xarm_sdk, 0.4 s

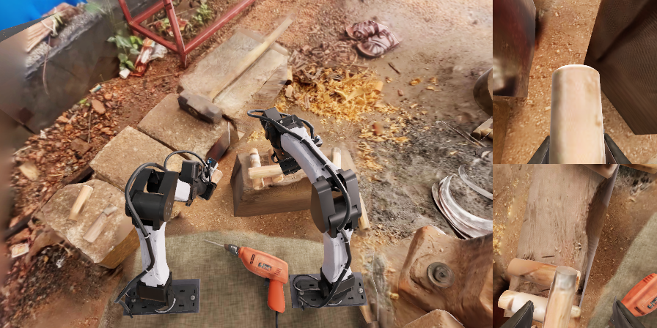R 397 -160 427, 15 -26 -95, -96 -29 -7, 66. L 418 131 232, 47 -34 -81, -54 -84 4, 40. Camera -87 -8 1310, 48 -1 -88, -4 -100 -1
right.set_servo_cartesian([397.3, -159.7, 426.7, -175.8, -16.9, -74.6])
right.set_gripper_position(613)
left.set_servo_cartesian([417.7, 131.5, 232.0, 177.5, -35.7, -31.6])
left.set_gripper_position(373)

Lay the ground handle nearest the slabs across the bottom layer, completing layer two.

right.set_servo_cartesian([353.2, -278.8, 367.4, -181.1, -20.8, -44.8])
right.set_gripper_position(612)
left.set_servo_cartesian([434.9, 71.3, 363.5, 179.2, -40.2, -49.9])
left.set_gripper_position(0)
